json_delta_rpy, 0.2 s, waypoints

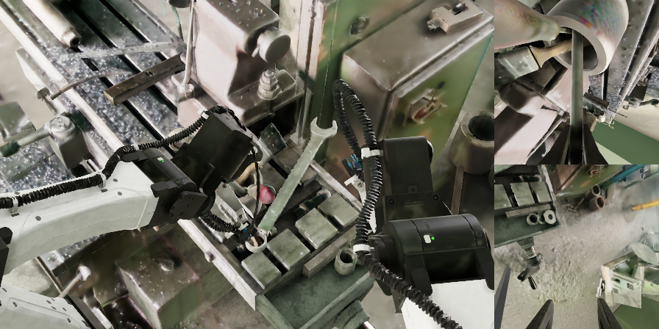R 286 -96 259, 59 -3 -80, 68 -52 52, 42. L 322 229 143, 65 37 -67, -75 47 -46, 12. Camera -111 -102 891, 50 30 -81, 51 -86 0

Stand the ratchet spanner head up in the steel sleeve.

{"right": {"position": {"x": 0.1, "y": 0.7, "z": -0.3}, "rotation": {"roll": -0.1, "pitch": -0.2, "yaw": -0.3}, "grip": 0.46}, "left": {"position": {"x": -5.9, "y": -4.5, "z": -22.1}, "rotation": {"roll": -1.3, "pitch": 2.3, "yaw": -0.2}, "grip": 0.00}}
